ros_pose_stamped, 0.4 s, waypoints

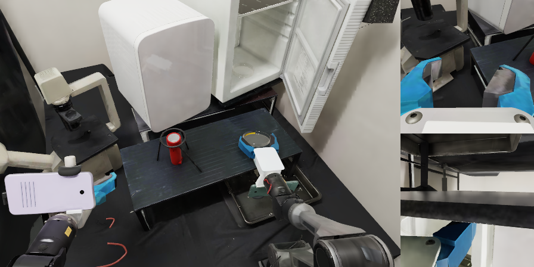R 363 -381 172, 93 -25 -26, 25 97 -2, 98. L 342 145 269, 86 -31 -40, -34 -94 0, 70. Camera -121 37 839, 63 -27 -73, -39 -92 0
right_pose: {position: {x: 0.3633, y: -0.3814, z: 0.1720}, orientation: {x: 0.095, y: 0.787, z: -0.086, w: 0.603}}
right_gripper: {position: 0.0979}
left_pose: {position: {x: 0.3419, y: 0.1450, z: 0.2694}, orientation: {x: 0.825, y: -0.142, z: 0.539, w: 0.095}}
left_gripper: {position: 0.0697}

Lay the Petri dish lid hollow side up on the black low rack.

right_pose: {position: {x: 0.3657, y: -0.3841, z: 0.1649}, orientation: {x: 0.093, y: 0.781, z: -0.091, w: 0.611}}
right_gripper: {position: 0.0935}
left_pose: {position: {x: 0.3421, y: 0.1451, z: 0.2694}, orientation: {x: 0.825, y: -0.142, z: 0.539, w: 0.095}}
left_gripper: {position: 0.0699}
